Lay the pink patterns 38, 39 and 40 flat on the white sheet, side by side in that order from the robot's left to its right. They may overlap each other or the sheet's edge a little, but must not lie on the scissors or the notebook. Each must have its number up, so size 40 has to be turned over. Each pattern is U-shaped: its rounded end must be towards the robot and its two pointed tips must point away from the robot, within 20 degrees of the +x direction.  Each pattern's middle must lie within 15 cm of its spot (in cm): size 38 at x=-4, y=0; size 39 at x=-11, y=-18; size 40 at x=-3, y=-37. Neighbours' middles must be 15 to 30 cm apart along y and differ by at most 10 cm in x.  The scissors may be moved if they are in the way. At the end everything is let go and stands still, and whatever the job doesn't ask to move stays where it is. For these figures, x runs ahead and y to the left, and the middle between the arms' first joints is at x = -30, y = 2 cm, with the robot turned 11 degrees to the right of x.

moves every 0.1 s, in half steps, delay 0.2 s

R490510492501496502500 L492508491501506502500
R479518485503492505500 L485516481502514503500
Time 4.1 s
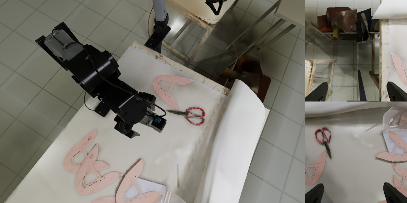C572 R496623271541588477450500413092 L576624400541588476450500414092

R464532474504484507500 L474528467504524507490
R458540468505476508500 L464534456506534506490
R456548466507470510493 L460538450506540506487
R458548465507464510493 L459536448506544506492
R460548464505462511493 L457532449505544504490
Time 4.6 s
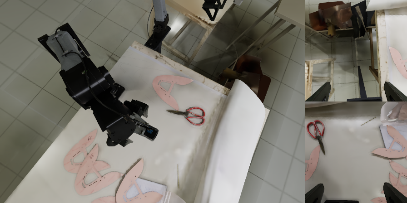C572 R487630264536591481453500412090 L572632394531592475439499421080

R463548462504462509500 L458534446505544504493
R465548461504464509500 L458538446505544504489
R464550459503466508500 L459538445505544504492
R463548457503466508495 L462542446506544506490
R462548453503468508495 L462544446506542506493
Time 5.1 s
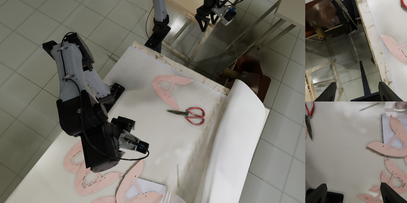C572 R476642255528596493470501405082 L563641384519595474418501442062

R465546446500468507495 L465548446507542507490
R464546445497470507500 L463548448509542506493
R462544441495472508500 L465548446509540506493
R457542442497474509500 L463548448510540505500
R455542439497474509500 L466548448509538503500
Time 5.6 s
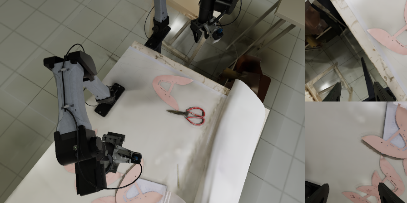C572 R469652246524597499484503401077 L557650374509597476407500463050

R455538434494476509500 L467548450509538503500
R453530428491476508500 L467548453511536502500
R453528428489478509500 L467550453512536500500
R452528426489478509500 L466548451512536500500
R450528427489478509500 L467548453512534500500
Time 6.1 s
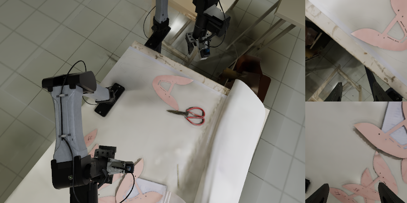C572 R460663236518598505496506400077 L550660363502598481401499486048

R447528427489478509500 L467548453512534500500
R444528429492480510500 L468546451509534499500
R442528430492480510500 L467542450508532497500
R441530428492480510500 L466540448508532497500
R440530430489480509500 L467538445508532497500
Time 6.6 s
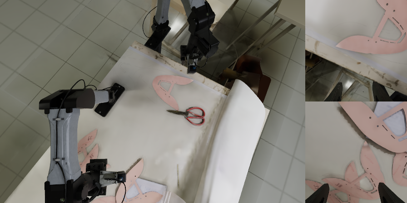C572 R449673223511599507508506400077 L542671353497600491400498509048

R440530430489482509500 L468534440505532497500
R437528433492482510500 L468530437503530493500
R437528433492482510500 L468528437501530494500
R438526438492484510500 L469526441501528494500
R443522446493486507500 L475522447501524494500
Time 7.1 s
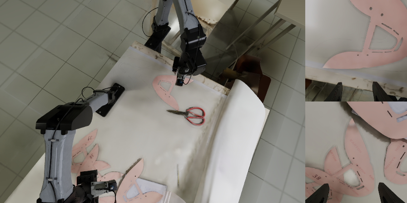C572 R439680213506600506516505401077 L535680345497600498404498526048

R451516451493488507500 L478516452499522496500
R467506464492490505500 L488506463498514497500
R472506468493492504500 L490502466498512497500
R475504469493492504500 L491502468498512497500
R472506468493494504500 L486504468498514497500
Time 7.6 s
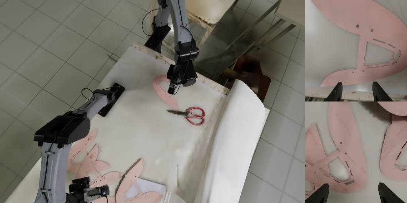C572 R431685207502600505523504403077 L531685339499600501407498537048

R473506473495496503500 L487506473499512498500
R475504473495496503500 L490502473497510499500
R476504475495496503500 L491502472496510498500
R477504476495496503500 L490502473496510498500
R476504478495496503500 L489502472496510498500
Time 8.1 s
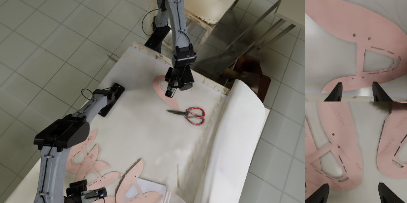C572 R429687204501600504525503403077 L529687337499600502409498541048

R480500480 L492500477497508499500
R485498484 L496496479496506498500
R488496486 L497494481496506498500
R488496486 L498494482496506498500
R488496486 L498494482496506501500
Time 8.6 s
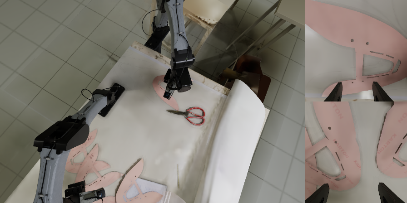C572 R427688203501600504526503404077 L528688335500600503410499543048

R488496486 L498494482496506501500
R491498489 L496496486
R494500494 L496498491
R498500497 L497500495
hold
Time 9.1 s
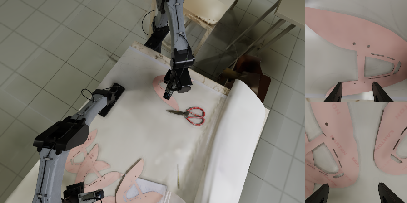C572 R426687201500600502527502404077 L528687333500600501411500545048

hold
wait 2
R505514516503496501500 L492518510503500501500
R513530535504492499500 L486536519503502501500
R514548543507492500500 L486554523506502501500
R514542536504494499500 L489560531511500502500
